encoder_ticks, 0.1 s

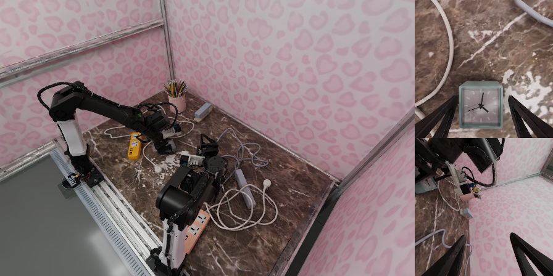R joints 16 109 41 73 -48 -75, 387 -67 172, 44 89 6, 17 -15 97, 75. L joints -28 101 56 -20 -3 -4, 343 127 26, 39 -16 -90, -40 -92 -1, 87. Camera 1 -466 826, 48 46 -75, 69 -73 0
2231,3291,2511,2877,1501,1199,75,1728,3193,2683,1818,2019,1997,87

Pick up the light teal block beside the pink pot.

2231,3291,2511,2877,1501,1199,76,1728,3193,2683,1818,2019,1997,47
